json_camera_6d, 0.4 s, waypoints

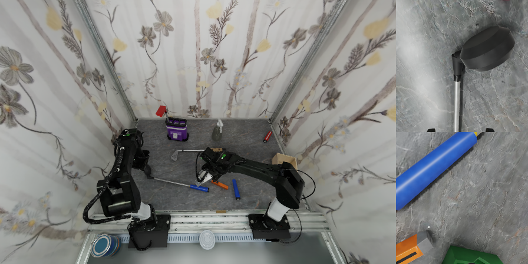R 52 242 832, -28 50 82, -65 -73 22, 6. L -298 189 806, -1 63 78, 19 -76 62, 34. Camera 897, 1 -63 -78
{"right": {"position": [0.052, 0.242, 0.832], "rotation": [-0.705, 0.473, -0.528, -0.651, -0.727, 0.218], "gripper": 0.006}, "left": {"position": [-0.298, 0.189, 0.806], "rotation": [-0.982, -0.149, 0.113, 0.187, -0.764, 0.618], "gripper": 0.034}}

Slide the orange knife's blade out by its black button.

{"right": {"position": [0.120, 0.256, 0.809], "rotation": [-0.499, 0.666, -0.555, -0.861, -0.454, 0.228], "gripper": 0.005}, "left": {"position": [-0.295, 0.190, 0.807], "rotation": [-0.982, -0.151, 0.114, 0.189, -0.764, 0.617], "gripper": 0.034}}
